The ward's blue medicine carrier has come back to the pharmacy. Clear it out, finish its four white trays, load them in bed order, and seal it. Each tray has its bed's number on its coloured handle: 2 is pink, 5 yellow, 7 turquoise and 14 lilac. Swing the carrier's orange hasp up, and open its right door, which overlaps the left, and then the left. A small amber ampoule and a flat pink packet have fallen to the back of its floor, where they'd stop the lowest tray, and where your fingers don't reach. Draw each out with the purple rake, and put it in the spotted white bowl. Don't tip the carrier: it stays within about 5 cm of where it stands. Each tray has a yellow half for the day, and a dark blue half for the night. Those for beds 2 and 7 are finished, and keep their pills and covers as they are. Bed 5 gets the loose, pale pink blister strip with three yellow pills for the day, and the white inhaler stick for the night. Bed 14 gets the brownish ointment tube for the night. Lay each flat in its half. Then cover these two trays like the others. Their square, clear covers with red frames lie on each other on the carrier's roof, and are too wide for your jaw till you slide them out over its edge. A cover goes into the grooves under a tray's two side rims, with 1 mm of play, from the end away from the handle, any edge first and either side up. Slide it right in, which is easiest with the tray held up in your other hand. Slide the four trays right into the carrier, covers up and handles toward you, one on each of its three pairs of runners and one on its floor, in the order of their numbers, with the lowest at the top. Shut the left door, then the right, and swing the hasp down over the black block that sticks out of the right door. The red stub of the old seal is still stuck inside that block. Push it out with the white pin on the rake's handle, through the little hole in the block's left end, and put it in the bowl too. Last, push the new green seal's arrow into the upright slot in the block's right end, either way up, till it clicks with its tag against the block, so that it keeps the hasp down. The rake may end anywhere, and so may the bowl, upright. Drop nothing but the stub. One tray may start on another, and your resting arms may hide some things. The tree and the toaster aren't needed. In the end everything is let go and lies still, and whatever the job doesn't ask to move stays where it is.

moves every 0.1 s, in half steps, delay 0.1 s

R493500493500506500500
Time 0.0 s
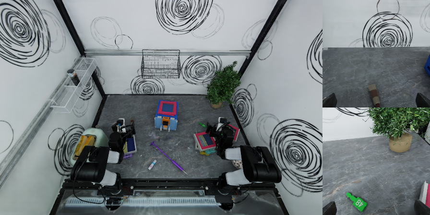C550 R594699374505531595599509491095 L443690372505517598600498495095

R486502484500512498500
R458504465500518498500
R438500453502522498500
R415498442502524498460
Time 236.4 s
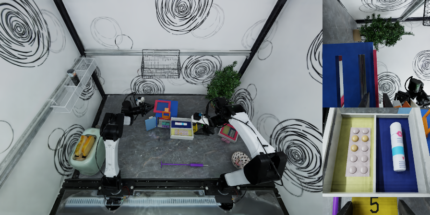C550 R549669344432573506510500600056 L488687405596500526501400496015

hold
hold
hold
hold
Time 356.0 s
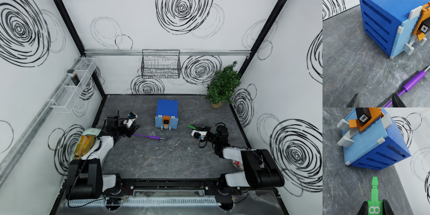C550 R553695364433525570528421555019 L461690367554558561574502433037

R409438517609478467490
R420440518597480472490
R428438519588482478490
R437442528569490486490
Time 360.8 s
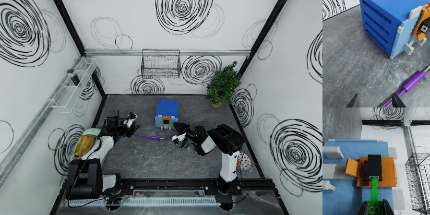C550 R523695371423499564501400500019 L461690367554558561574502433037

R491500493
R491498493
R493498493
R493500493
R493500493
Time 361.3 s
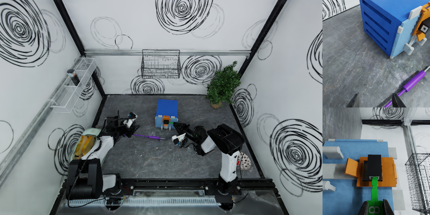C550 R523695371424499564501400500019 L461690367554558561574502433037

R493498493
R493498495
R493500495
R495500495
R495500495
R495498495
R495500495
R495500495
R495500495
R495500495
R495500495
R495500495
R495500495
R491500493
R489500489500494500490
R489500489
R491500489
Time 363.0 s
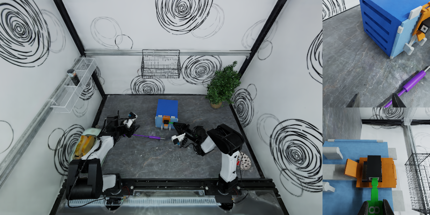C550 R523695372424499565501400500019 L461690367554558561574502433037

R491500489
R491500489
R491500489
R491500489
R491500489
R491500489
R485502492498492500490
R479504492498490498490
R473504497498488498490
R474504499498488500490
R474502501500490500490
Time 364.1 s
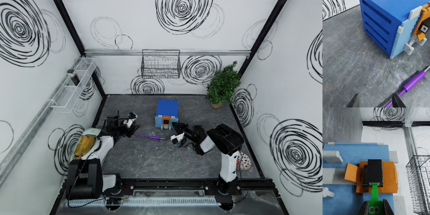C550 R521695372423500563501400501019 L461690367554558561574502433037

R478502501500492500490
R480502500
R482502502
R482502502
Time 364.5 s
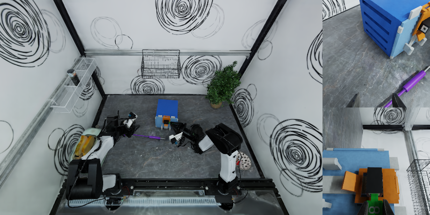C550 R518695372421500561500400501019 L461690367554558561574502433037

R482500502
R482500500
R480500498
R480500500
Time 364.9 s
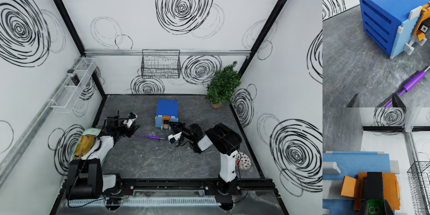C550 R516695373420500560500400501019 L461690367554558561574502433037

R482500500
R484500500
R486500500
R486500500
R486500500
R486500500
R486500500
R492500501
R500500502
R498500502500500500516
R498500502500498500516
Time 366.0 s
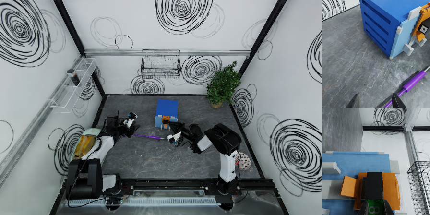C550 R515695372421500561500400501020 L461690367554558561574502433037

R498500502500500500514
R519500524500512500500
R533500538500520500500
R533500540500522500500
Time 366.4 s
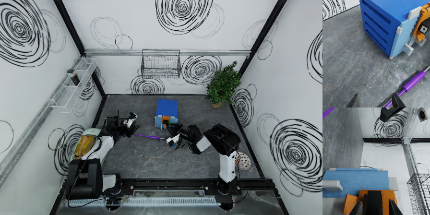C550 R510695367415500552500400501034 L461690367554558561574502433037

R531500537500520500500
R526500533500518500500
R534498514502514502500
R538496494502508502500
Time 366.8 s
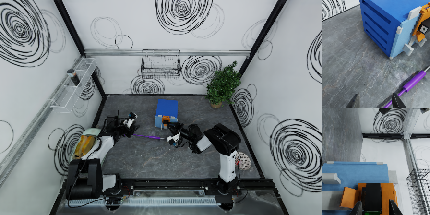C550 R513694370417500556501400501034 L461690367554558561574502433037

R550496466502500502500
R562494448
R580478442504494502500
R590466441506492501500
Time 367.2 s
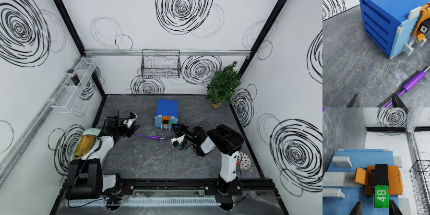C550 R522697367420503560499400504034 L461690367554558561574502433037

R581466454506494503500
R562474462504496502500
R527488471502494502500
R507494475502492500500
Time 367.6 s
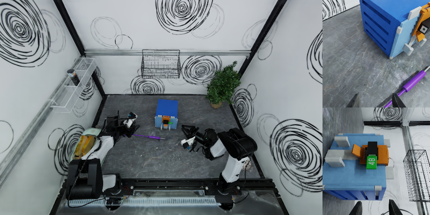C550 R536693364422501562500400502034 L461690367554558561574502433037

R496496480502492500500
R496496484500494500500
R498496484
R498496486
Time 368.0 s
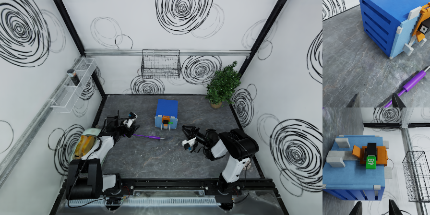C550 R537692362421501561500400502034 L461690367554558561574502433037

R499500488
R499502492
R500502496
hold
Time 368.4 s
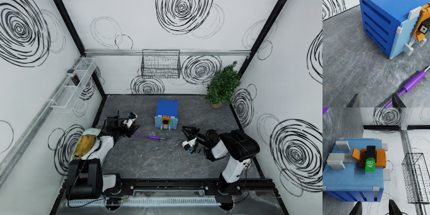C550 R537692360420501560500400502034 L461690367554558561574502433037

hold
hold
hold
hold
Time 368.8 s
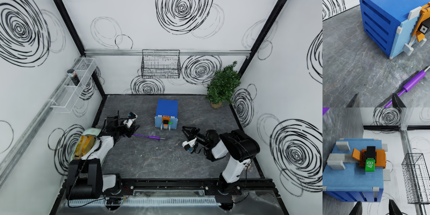C550 R537692360420501560500400501034 L461690367554558561574502433037

hold
hold
hold
hold
